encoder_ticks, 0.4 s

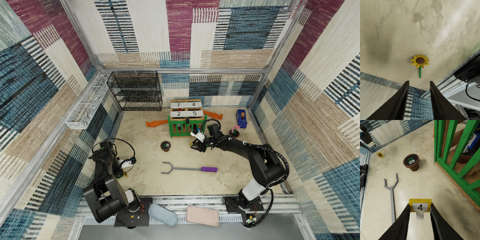R joints 25 96 54 -9 -39 -20, 319 -41 98, 18 78 -60, 88 -40 -25, 37. L joints 29 72 47 -64 -7 93, 154 416 74, -6 12 -99, -89 -46 0, 39. Camera -124 30 897, 64 1 -77, -1 -100 -2
2328,3136,2663,1948,1601,1821,37,2383,2866,2580,1320,1970,3105,39

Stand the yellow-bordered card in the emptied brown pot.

2347,3203,2659,2222,1490,1849,0,2383,2866,2580,1320,1970,3105,39
